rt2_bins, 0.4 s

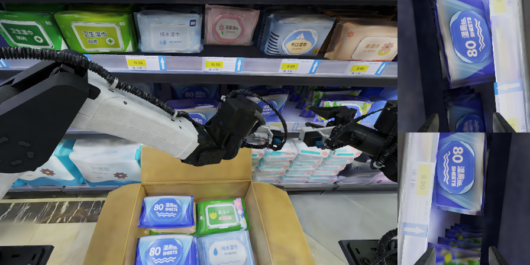R 342 -340 88, 88 43 -22, 20 9 98, 50. L 342 -133 93, 87 -40 -27, -24 12 -96, 51. Camera -73 2 431, 72 -2 -70, -2 -100 1

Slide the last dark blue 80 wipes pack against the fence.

0 164 132 128 131 122 114 120 157 128 128 124 116 140 120
